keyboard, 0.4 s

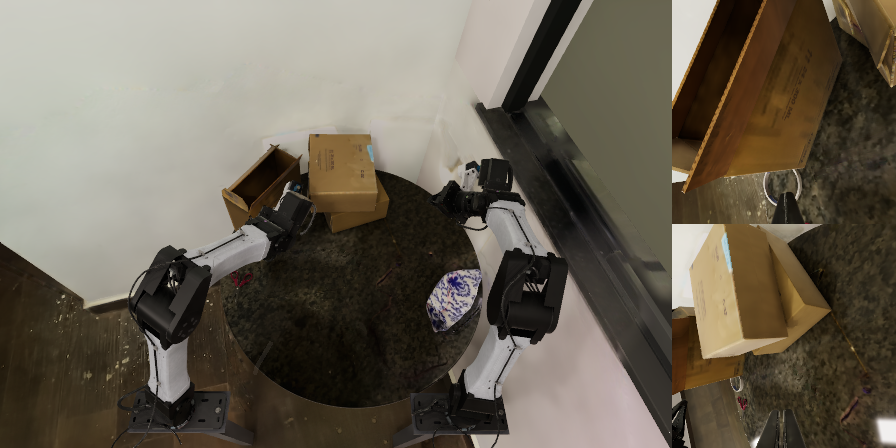R 266 850 599, -52 67 53, 69 70 -20, 5. L -144 891 571, -24 65 72, 86 49 -16, 0. Camera 1114, 2 85 53, 100 -2 0

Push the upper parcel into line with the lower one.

R> a17 f30 w37 e2 j8 x5 L> d12 f26 w9 i4 e13 j7
